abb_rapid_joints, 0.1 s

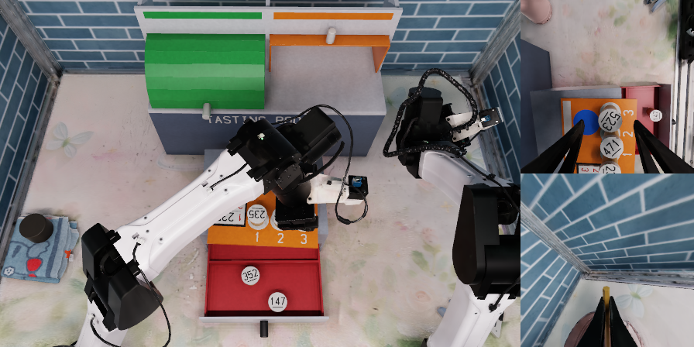R joints 0 117 74 9 59 55, 493 -443 141, 43 -85 -29, -86 -30 -41, 7. L joints -50 124 126 -77 13 40, 274 -84 186, 0 -35 -94, -100 3 -1, 66. Camera 2 -4 867, 45 1 -89, 1 -100 -1
T_ROB_R: MoveAbsJ [0.5,116.9,73.6,9.3,59.5,55.5], vmax, fine, tool0;
T_ROB_R: g_MoveTo 6.7;
T_ROB_L: MoveAbsJ [-50.1,123.6,126.4,-76.8,12.8,40.1], vmax, fine, tool0;
T_ROB_L: g_MoveTo 65.8;

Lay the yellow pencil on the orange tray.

T_ROB_R: MoveAbsJ [-1.1,111.4,76.5,0.5,58.1,53.7], vmax, fine, tool0;
T_ROB_R: g_MoveTo 0.0;
T_ROB_L: MoveAbsJ [-48.0,115.3,115.9,-72.0,11.2,35.4], vmax, fine, tool0;
T_ROB_L: g_MoveTo 66.4;
